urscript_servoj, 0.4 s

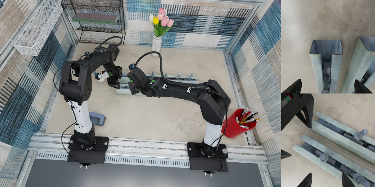R joints 58 109 78 -18 20 21, 312 92 129, 61 35 -71, 49 -87 -1, 41. L joints -13 108 82 -60 14 -103, 344 185 85, -1 -24 -97, 100 0 -1, 73. Camera -191 41 877, 51 1 -86, 6 -100 2
servoj([1.0203, 1.8953, 1.3688, -0.3211, 0.3569, 0.3727]) # right
rq_move(140) # right
servoj([-0.2232, 1.8774, 1.4229, -1.0504, 0.2364, -1.7950]) # left
rq_move(51) # left

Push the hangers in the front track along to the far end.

servoj([1.0066, 2.0057, 1.4355, -0.2760, 0.3449, 0.3639]) # right
rq_move(142) # right
servoj([-0.2211, 1.8989, 1.3272, -0.9181, 0.2332, -1.7926]) # left
rq_move(49) # left
